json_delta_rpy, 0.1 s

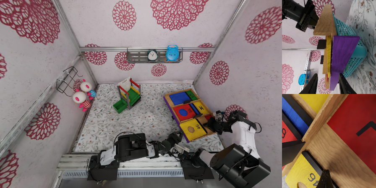R 200 -397 133, 42 24 -88, -46 -78 -43, 0. L 150 -215 121, 58 -82 0, 1 0 -100, 40. Camera -61 61 800, 64 0 -77, -1 -100 0

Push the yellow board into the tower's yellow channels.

{"right": {"position": {"x": -0.5, "y": 3.7, "z": 0.2}, "rotation": {"roll": -0.2, "pitch": -0.1, "yaw": 0.0}}}
